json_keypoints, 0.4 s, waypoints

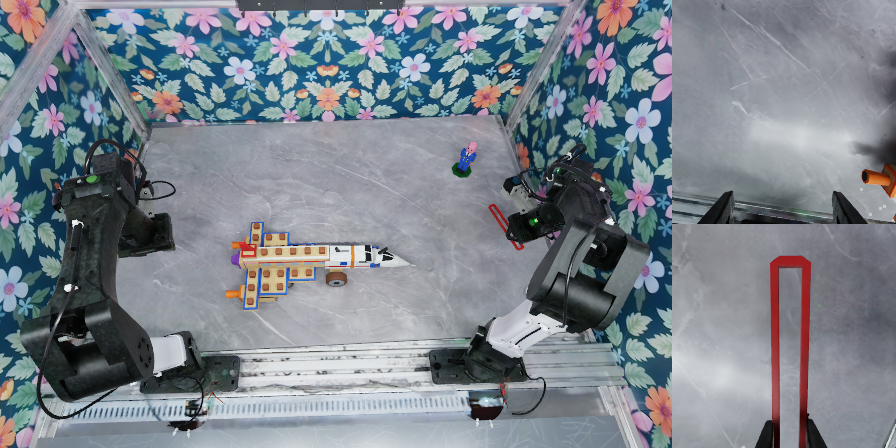R 282 -433 98, 24 8 -97, 31 -95 0, 18. L 224 365 173, 14 3 -99, 17 -99 -1, 54. Camera -148 10 877, 51 -2 -86, -3 -100 1
{"right": {"points": [253.8, -442.4, 214.4, 276.6, -415.2, 98.2, 288.3, -451.3, 98.3]}, "left": {"points": [208.3, 361.6, 291.4, 230.8, 328.9, 172.3, 218.2, 401.9, 172.9]}}

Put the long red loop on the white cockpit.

{"right": {"points": [232.9, -320.7, 261.6, 249.2, -287.2, 147.1, 264.1, -300.4, 147.1]}, "left": {"points": [208.1, 361.6, 291.5, 230.7, 329.3, 172.4, 218.3, 401.4, 173.0]}}
